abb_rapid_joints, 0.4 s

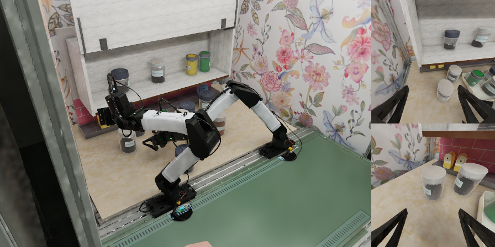R joints 69 132 88 21 31 13, 303 236 101, 77 54 -34, 58 -81 0, 91. L joints 29 56 44 -7 35 11, 328 375 278, 96 -13 -26, -14 -99 0, 91. Camera -668 694 866, 69 -47 -54, -56 -83 0
T_ROB_R: MoveAbsJ [68.8,132.1,87.8,20.6,31.1,12.6], vmax, fine, tool0;
T_ROB_R: g_MoveTo 91.4;
T_ROB_L: MoveAbsJ [29.0,55.6,43.5,-7.2,35.0,11.3], vmax, fine, tool0;
T_ROB_L: g_MoveTo 91.2;

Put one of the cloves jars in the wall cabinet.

T_ROB_R: MoveAbsJ [64.2,141.0,99.7,18.9,23.1,8.8], vmax, fine, tool0;
T_ROB_R: g_MoveTo 91.5;
T_ROB_L: g_MoveTo 92.0;
